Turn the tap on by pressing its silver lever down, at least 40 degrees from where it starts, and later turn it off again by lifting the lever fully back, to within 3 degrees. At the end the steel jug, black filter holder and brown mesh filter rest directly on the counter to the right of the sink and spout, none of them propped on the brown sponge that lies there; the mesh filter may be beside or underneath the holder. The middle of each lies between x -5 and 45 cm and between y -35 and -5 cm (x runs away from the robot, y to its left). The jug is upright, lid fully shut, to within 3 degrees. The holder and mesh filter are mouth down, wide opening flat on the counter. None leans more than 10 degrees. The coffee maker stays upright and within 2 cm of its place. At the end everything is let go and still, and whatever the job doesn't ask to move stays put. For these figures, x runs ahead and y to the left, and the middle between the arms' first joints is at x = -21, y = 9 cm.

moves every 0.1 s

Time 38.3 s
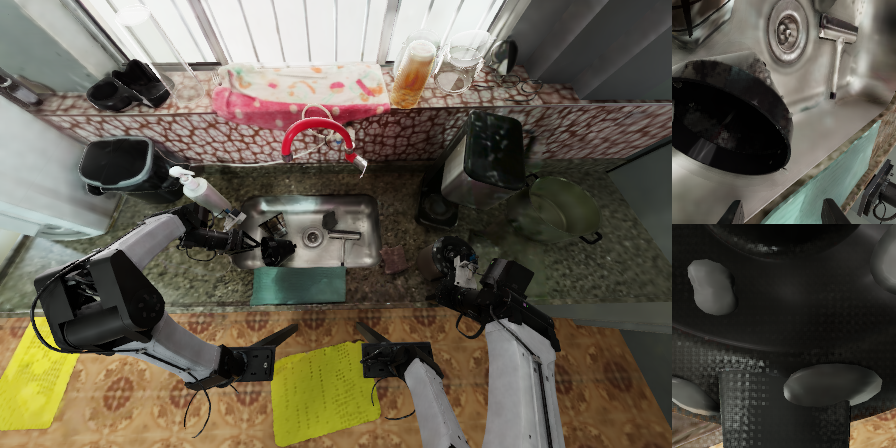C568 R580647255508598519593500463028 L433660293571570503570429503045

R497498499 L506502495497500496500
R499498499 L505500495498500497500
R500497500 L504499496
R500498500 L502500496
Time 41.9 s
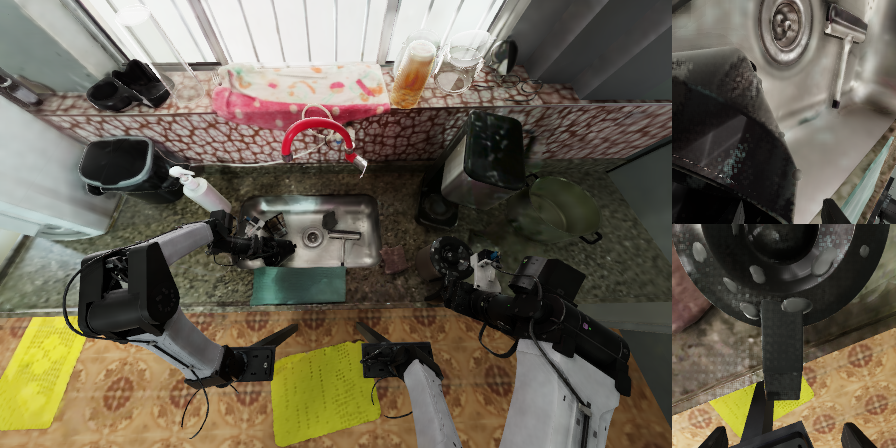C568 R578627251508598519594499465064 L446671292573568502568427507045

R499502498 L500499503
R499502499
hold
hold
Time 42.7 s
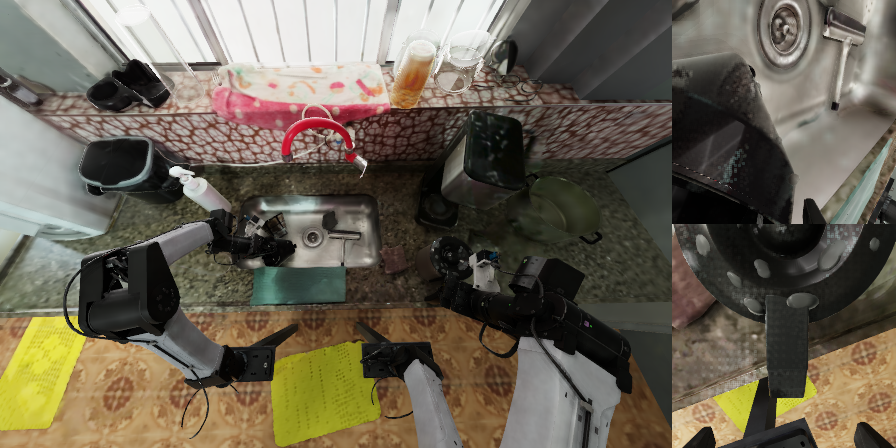C568 R577627252504598518594502466086 L446671292574567502567426507015

R465485519504500524516 L499500499500500500476
R454482524505500531500 L496504498500500503494
R444481526505501536500 L495504498499500504495
R439482528504501539500 L495505498499500504495
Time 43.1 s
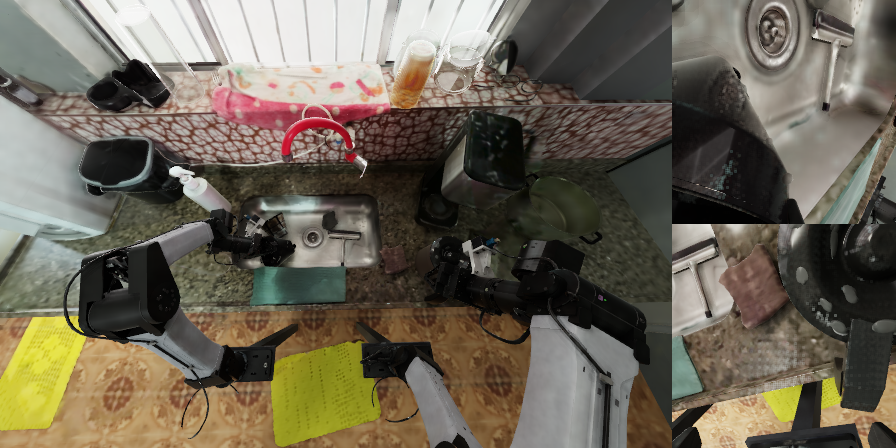C568 R566623260478595523591529469094 L447670293575566503565425507005

R436483530504501541500 L500492499499500504496
R436482533504502541500 L504480500499500504496
R436482536504502541500 L507455500500500504496
R436481539505502541500 L508431501
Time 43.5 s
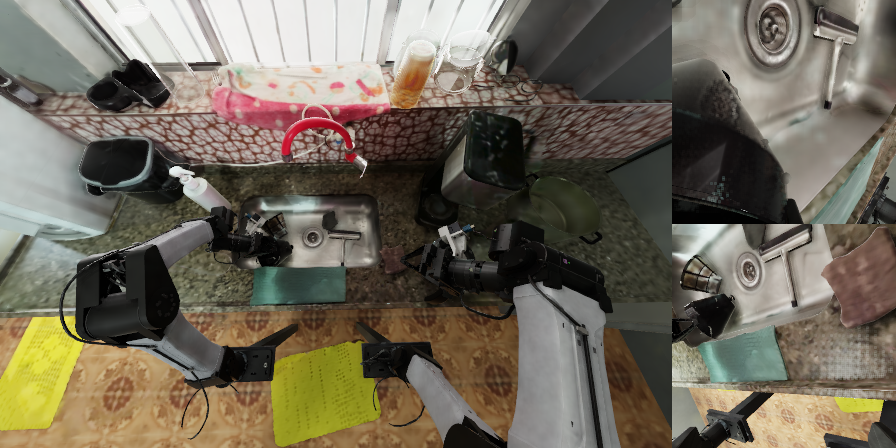C568 R550620268448582525577557471094 L448668293573568502568427507004

R438482542506502541500 L512413497507502499496
R438484544505503542500 L518403493514505495497
R442487541504502540500 L528420482521509492497
R447486540504502538500 L535437476527513489497
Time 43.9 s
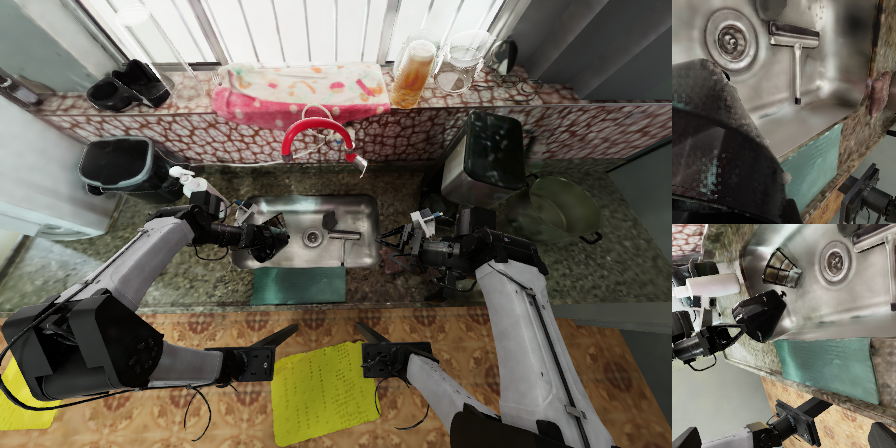C568 R529618281420553527547584474094 L451643292570571508571430493004

R459485535504502532500 L540456474531516487497
R468485529504502527500 L540465477535517486497
R481487521503501518500 L540467484541518486497
R490490512502501511500 L540464489545518485497
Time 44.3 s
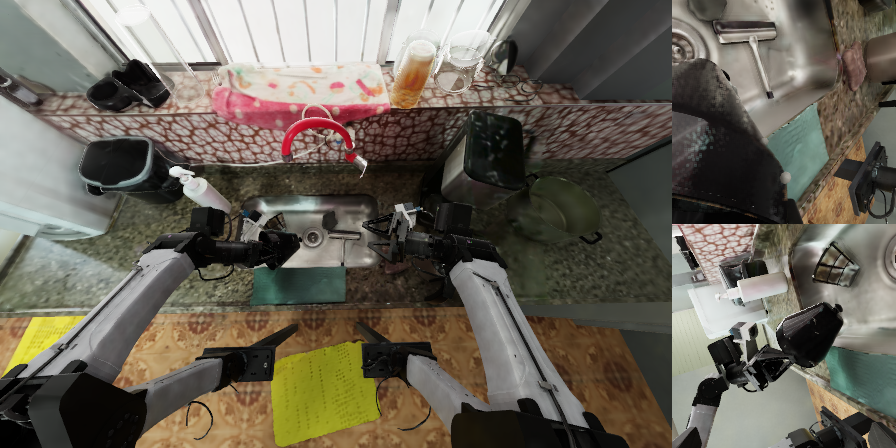C568 R520616288411535530527593475094 L460639282575565513565430470004

R495491507502500507500 L540462490547519485497
R496496502501499505500 L540461491547519485497
R496499499500499504500 L540461490548520485497
R496500498500499503500 L540460489548520485497
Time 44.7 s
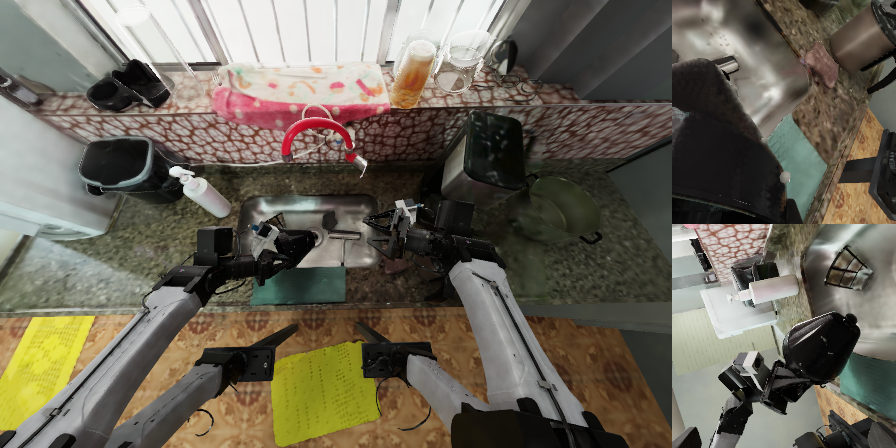C568 R520614290410530531523594476094 L472635275583552522552445435004

R496501498 L539459488549521485497
R497500499 L539457487550521485497
R498498499 L536456487548520486497
L534456486546519486497
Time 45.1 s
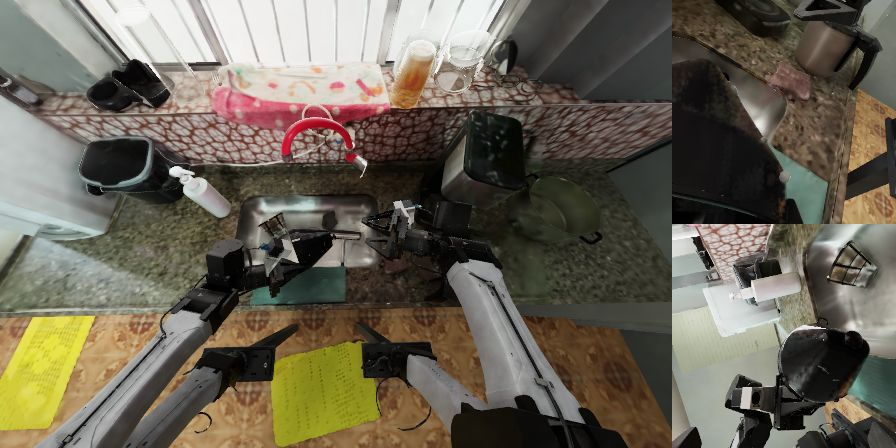C568 R519614290409528531521595476094 L482632270590537523536468412004

L527457488540516487497
L522460489536515489497
L515464492528511491497
L510468494522509492497
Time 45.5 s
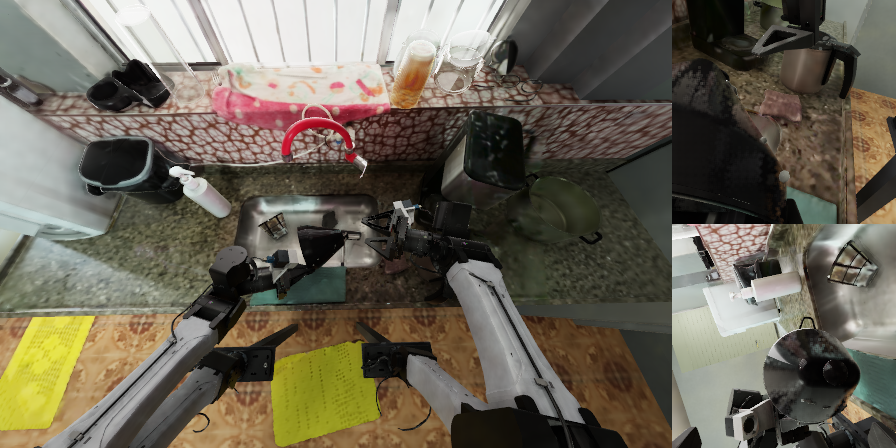C568 R519614290409528531521595476094 L487628269593528523528485405004

L506474494517508493497
L505477493514507494497
L504479492512507495497
L504481492511507495497
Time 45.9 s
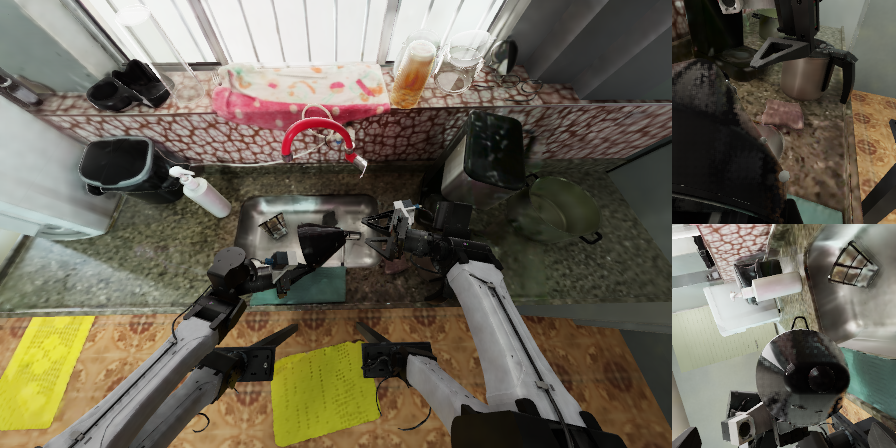C568 R519614290409528531521595477094 L488626269594524523526492404004

L503483492510506496497
L503487494507505497497
L502493497504503498497
L501497499
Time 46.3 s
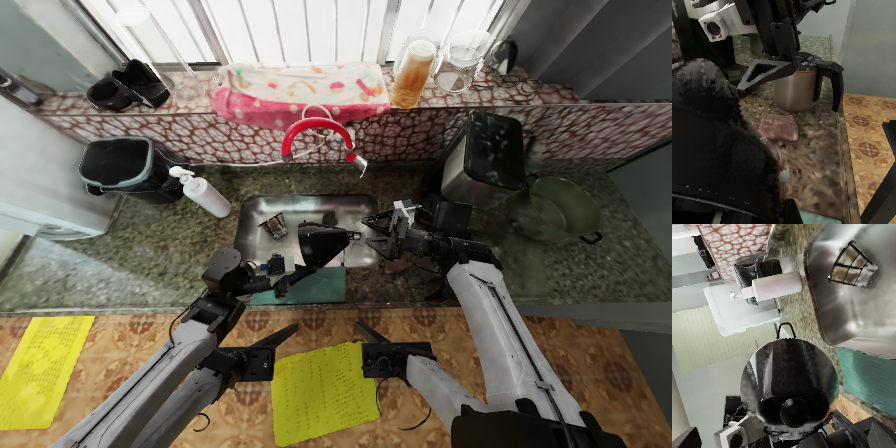C568 R519614290409528531521595477094 L489621267596519520520498402004

hold
L500502501
L500502501
L500502501
L499502501
L499502501
L499502501
L499502501
L499502501
L499502501
L499502501
L500502501
L500502501
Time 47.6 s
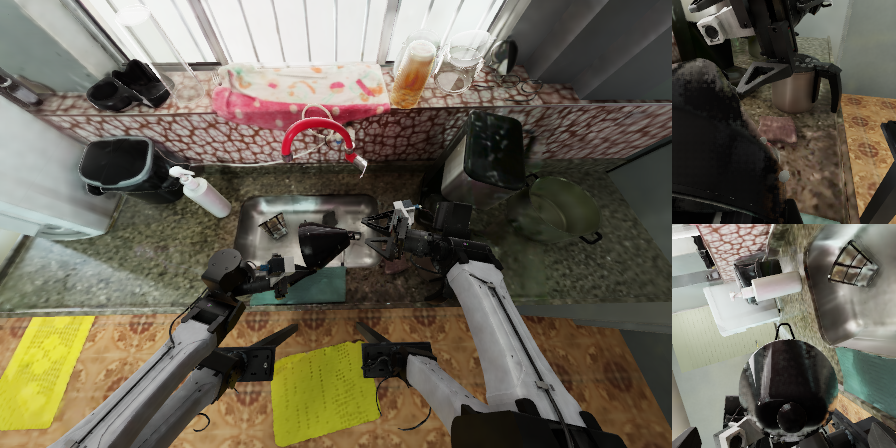C568 R519614290409528531521595476094 L489621267596519519520499402004

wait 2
R490505500502498501500
R479508499503495502500
R470509497503496502500
R469504499504498501500
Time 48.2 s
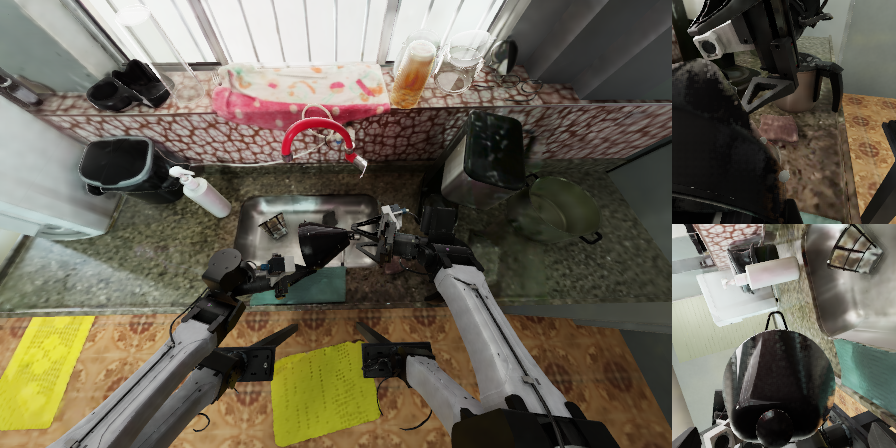C568 R511619287407527525522595477094 L489622267596519520520498402004

R475498502504501501500
R482494507505503500500
R491494511504504500500
R498495511502504500500
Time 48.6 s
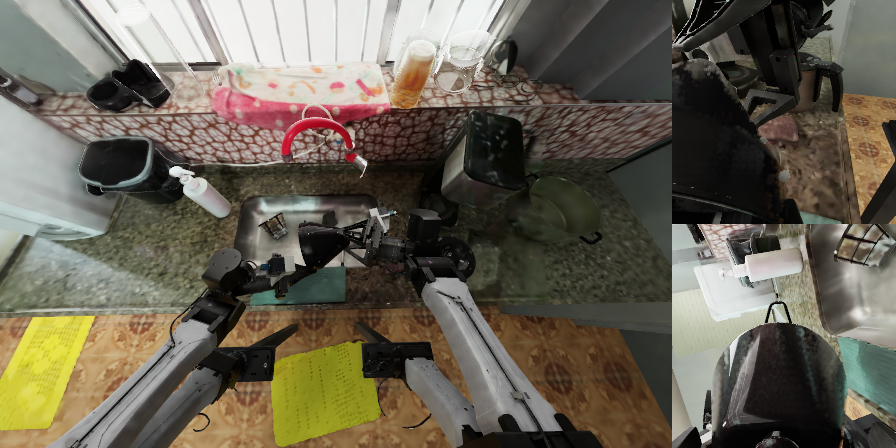C568 R505619286407526525522596480094 L489622267596519520520498402004

R501495510502504500500
R502496507501503500500
R502497506
R501498505
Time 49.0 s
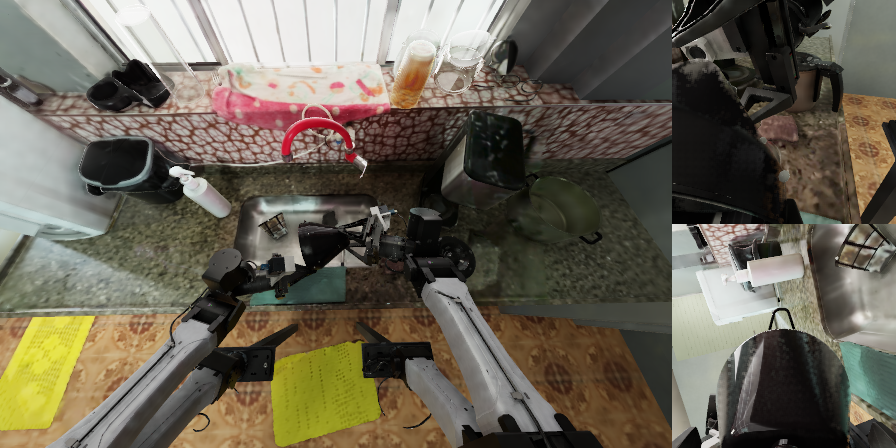C568 R505618287407526526521596480094 L489622267596519520520498402004

R501498504
R501498503
hold
hold
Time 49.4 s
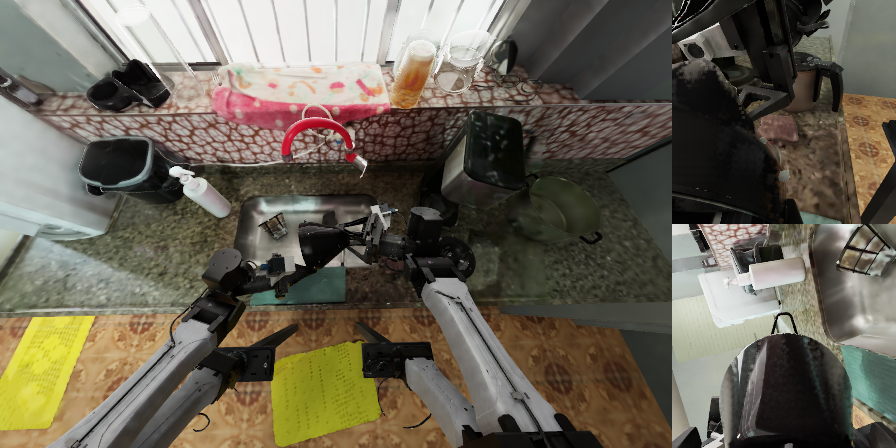C568 R505618288408526528521596480094 L489622267596519520520498402004

hold
R500500500500500500494
R500500500500500500494
R500500500500500500489
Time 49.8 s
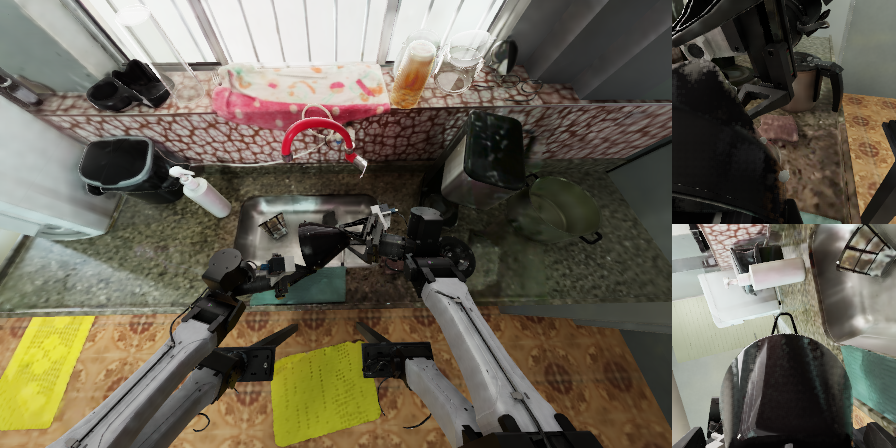C568 R505618288408526528521596480089 L489622267596519520520498402004

R500500500500500500489
R500500500500500500489
R500500500500500500489
R500500500500500500489
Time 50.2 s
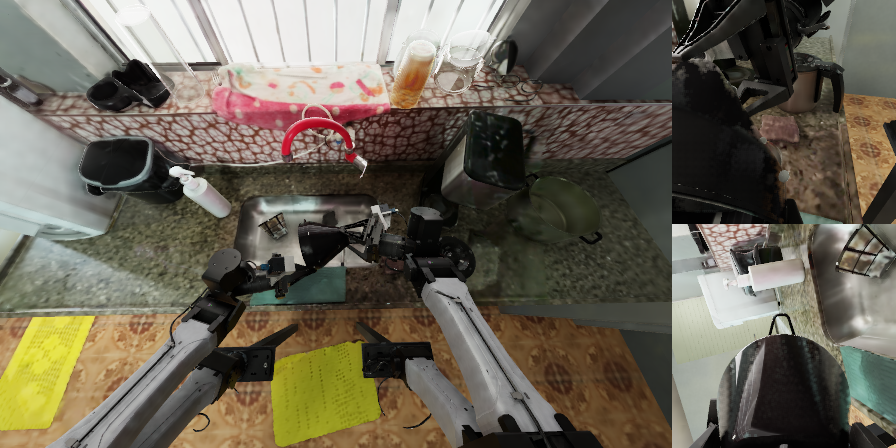C568 R505618288408527528521596480073 L489621267596519520521499402004

R500499499500499501489
R500499499500499501494
R500499499500499501494
R499499499500499501494
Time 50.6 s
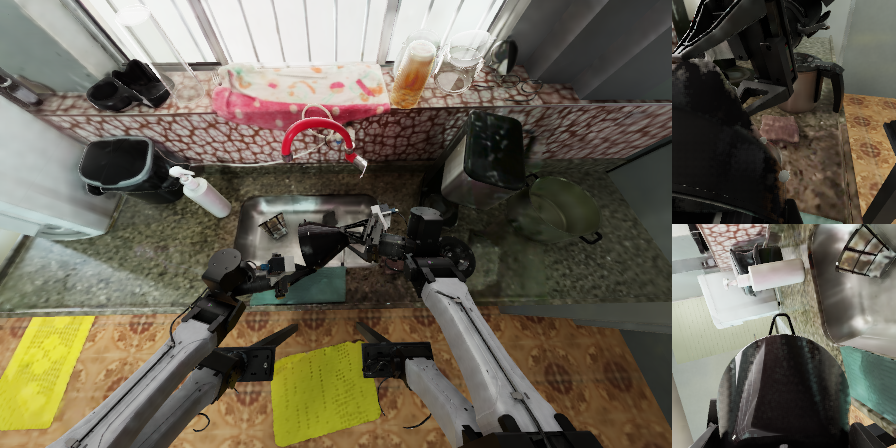C568 R505618288408527528521596480072 L489621267596519520521499402004

R499499499500499501504
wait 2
L500501499499500500540
L500501499499500500540
L500500499499500500528
hold
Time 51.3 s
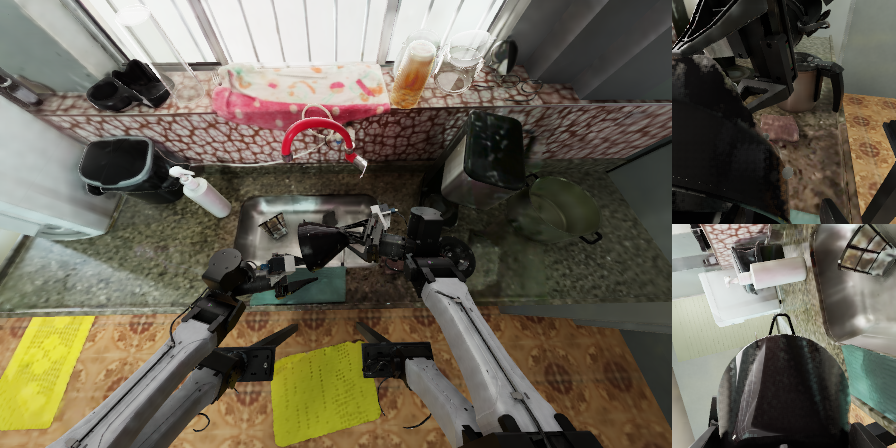C568 R505618288407526527521596481072 L489622267596519520521498402043

hold
hold
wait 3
L482496497
L463494495500499501500
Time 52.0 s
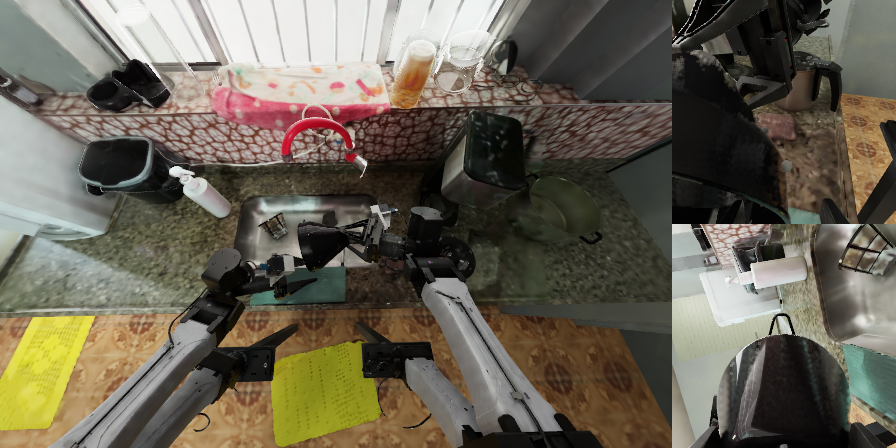C568 R505617288407526527521596481072 L486622267596520521522497402043

R516501504501501496500 L448501511496494508500
R533500509501501492500 L445511526492491515500
R543503513503502481500 L451522541487489522500
R543507511504502472500 L455535545482488526500
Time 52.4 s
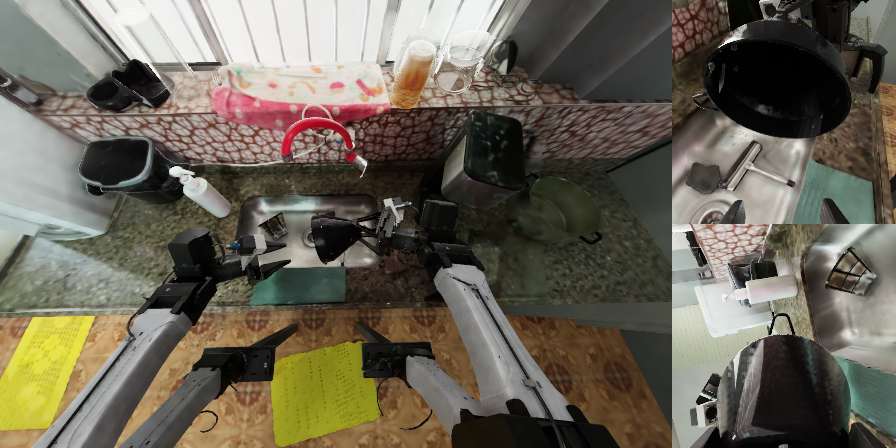C568 R515616293411533532529594482072 L469622280589533532536495407043

R537516502503502465500 L457543546479489530500
R537524498500502460500 L454544549478489533500
R539527500499504458500 L451542550478492534500
R543527504500504457500 L450541548477494535500
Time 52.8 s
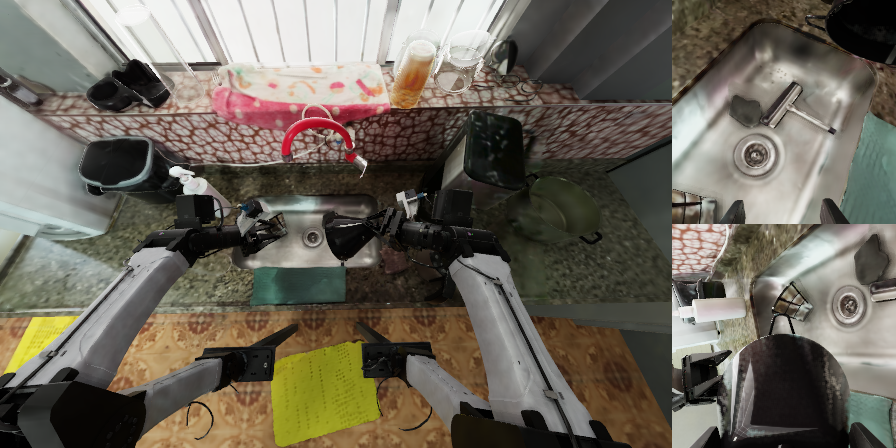C568 R525620295428559537558580485072 L457632299571563532548489413043

R545525506501505456500 L450541545475497535500
R546523509501505456500 L449541542473500535500
R548520515502506456500 L449541538471503534500
R548518520502505456500 L450542533469506533500
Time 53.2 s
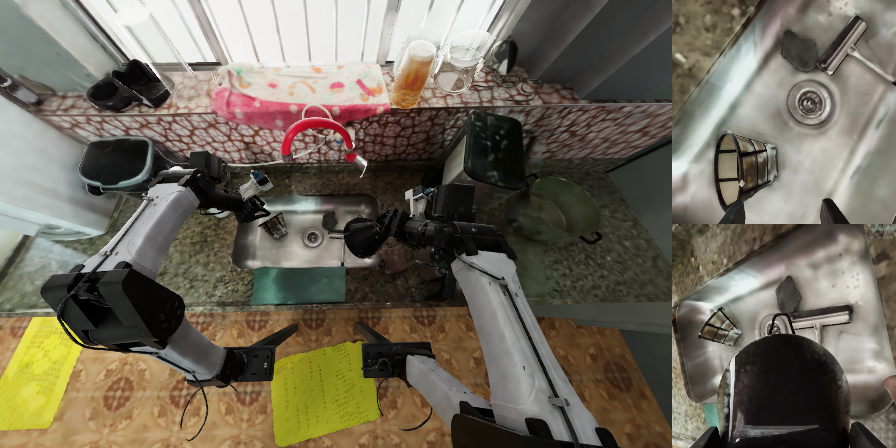C568 R536626298458580542583553483072 L443641322546587519554489416043

R551517534503506455500 L459553517470506527500
R555516547504506454500 L469563502472506522500
R551511567505505461500 L482561480476505514500
R545506580505505468500 L490552477483504509500
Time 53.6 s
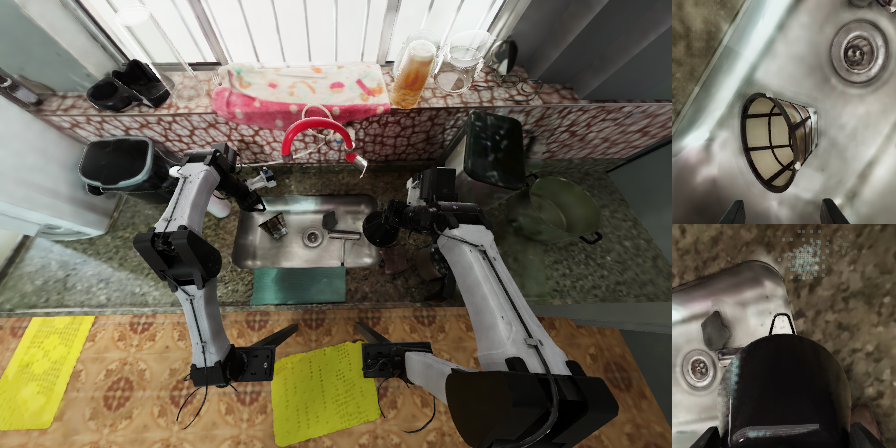C568 R547632309487589543595523480072 L434656330529596502554485417043

R538501589505504475500 L496530479489504505500
R532500589505502480500 L499515489495503503500
R527502578503501484500 L499505497498503502500
R523507566501501487500 L500504496498503502500
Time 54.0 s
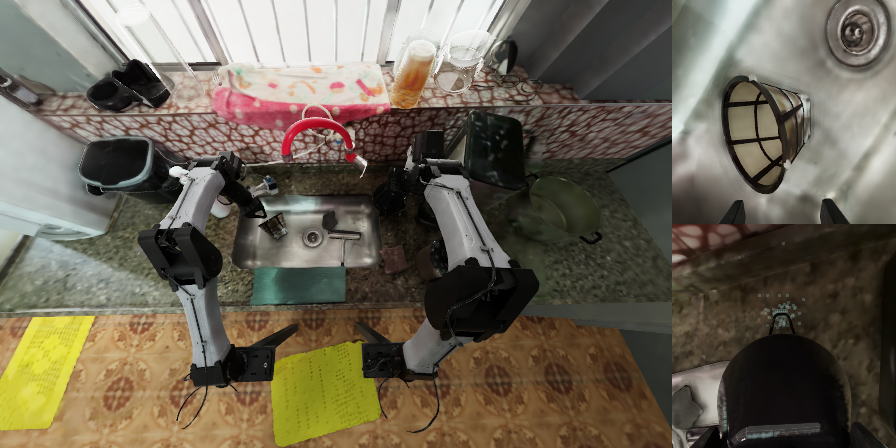C568 R556634343504587550597508479072 L433663326527596495554480418043

R520515547498501490500 L500504495498503502500
R518522535497501493500 L500504495498503501500
R514525516495501494500 L500504495498502501500
R511524505496501494500 L500504496
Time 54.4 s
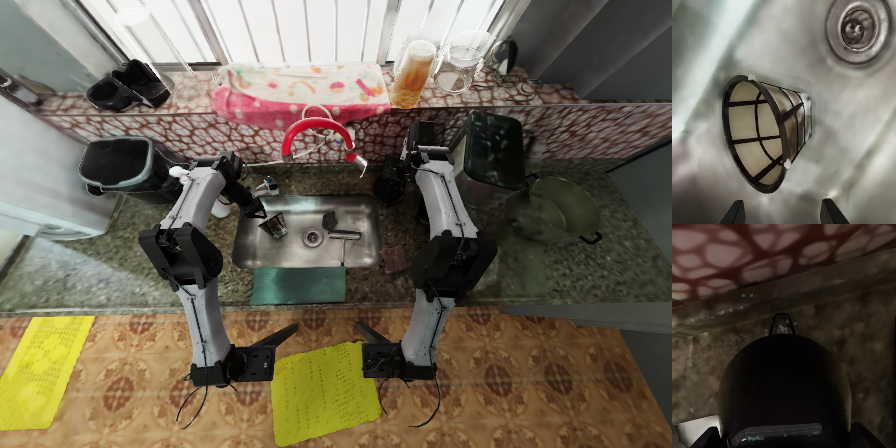C568 R557640355506586550598505480072 L433663326526597494553481417043

R510518498497501495500 L500503496
R510513498498501495500 L500503496
R510507500499501495500 L500503496
R510505499499502495500 L500503497
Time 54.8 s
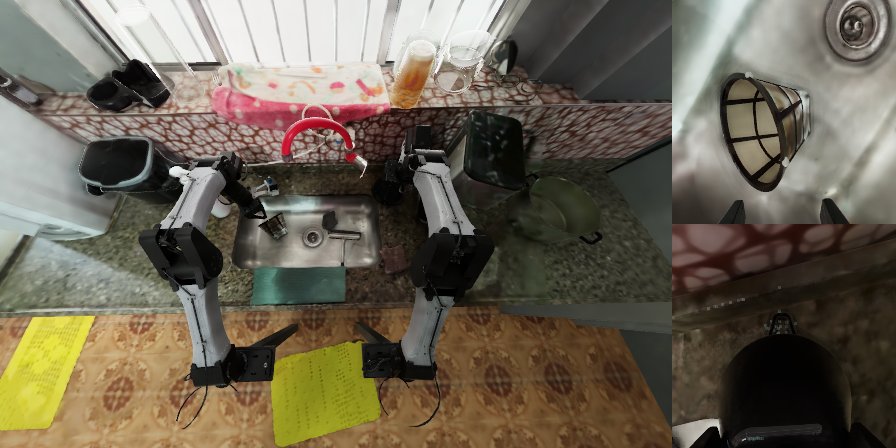C568 R557644355506587549598504480072 L433663325525597493553481417043

R510505498498502495500 L500503498
R510505498498502495500 L500502499
R510505497498502495500
R510505497498502495500
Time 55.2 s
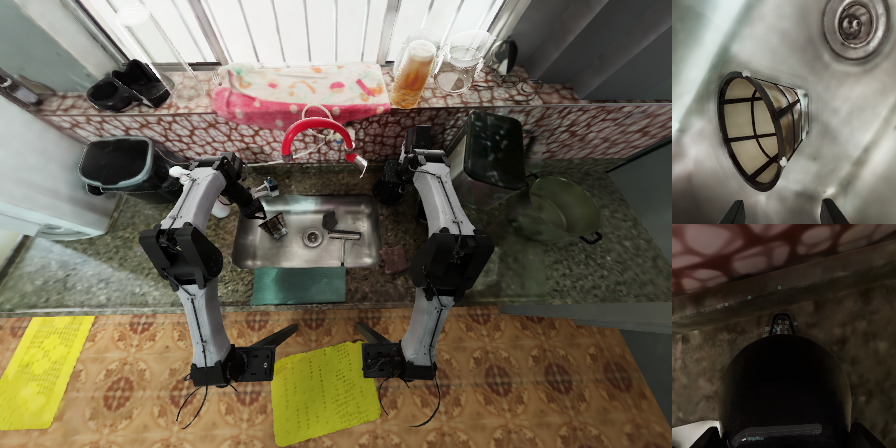C568 R558644355507587549598503479072 L433663325525597493552480417043

R509505497498501496500
R507504498499501497500
R504504498
R502503499
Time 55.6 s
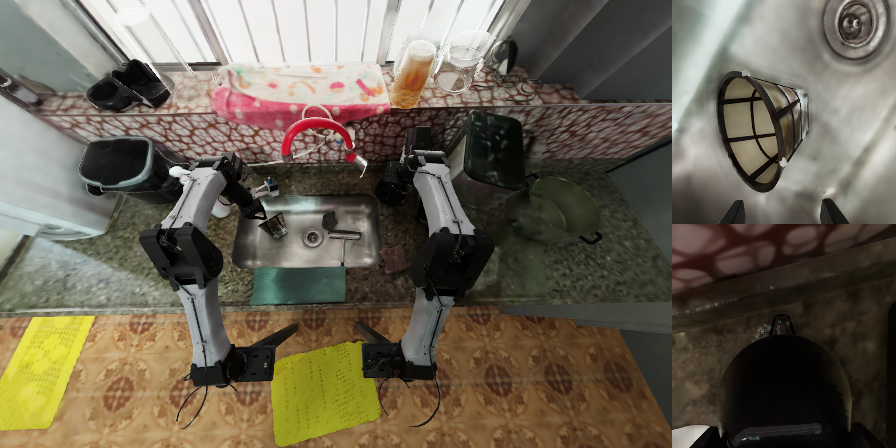C568 R560644355511587549598500478072 L433664325525597493552480417043

R500503498
R500503497
R500503497
R500503497
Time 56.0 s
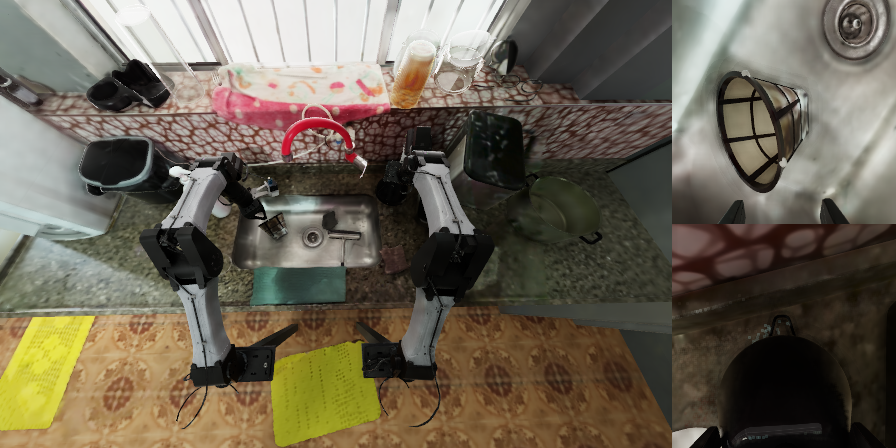C568 R560644356511586549598500478072 L433664325525597492552480417043

R499503497
R499503497
R499503497498500501523 L504512500
R499502497498500501523 L508523500500498500500
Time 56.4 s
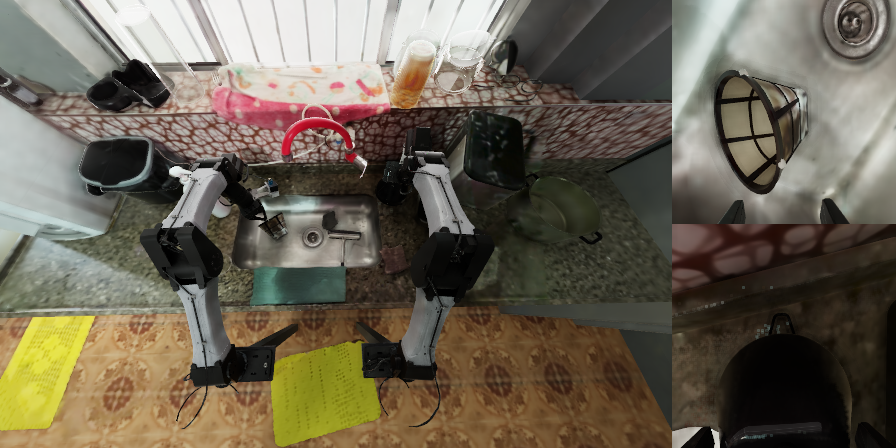C568 R560645355511587548598500478087 L433666324525596491552478418043

R499501498499500501515 L511532501
R499497502 L512532506503498501500
R497486500 L510525511506498501500
R496476496 L507520513506498500500
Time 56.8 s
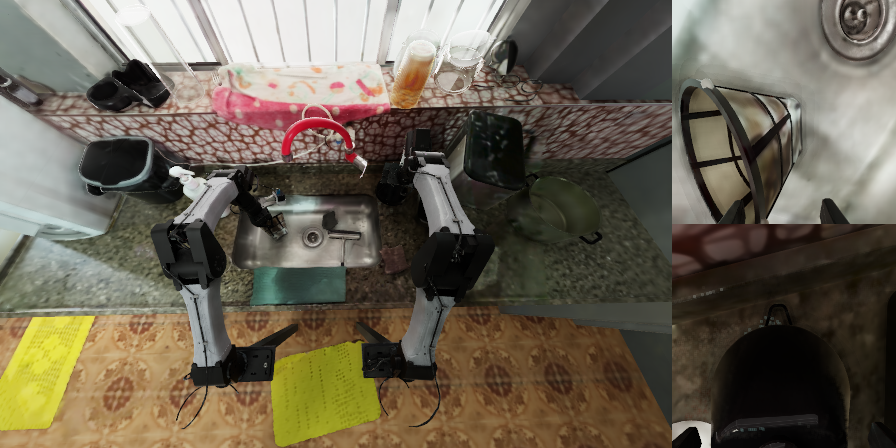C568 R560646353511588546598499478094 L436676321525596488553476418043

R495464491 L503512512506499500500
R495450490503499500500 L501504512505499500500
R494442492505499500500 L501500509504499500500
R494438494507499500500 L501498508503499500500
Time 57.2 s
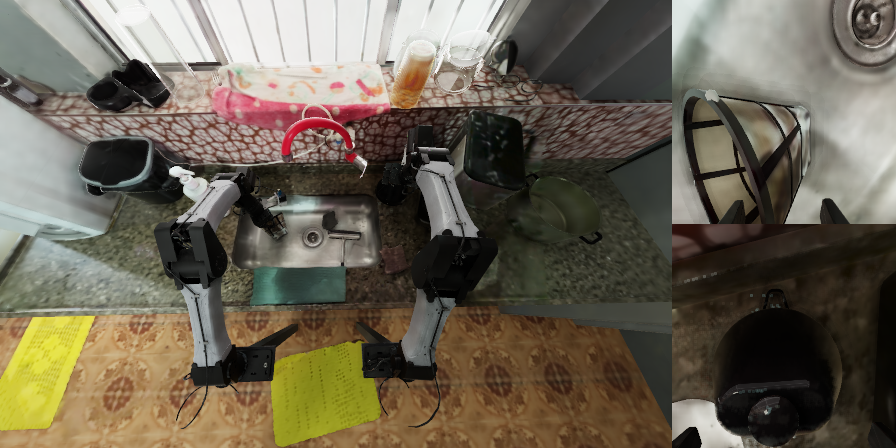C568 R560643350511590542598498478094 L437679323525596490553478418043

R495450496507500500500 L501498507503499500500
R496464497506500500500 L501498507
R496474499505500500500 L501498506
R496477501505500500500 L501498504
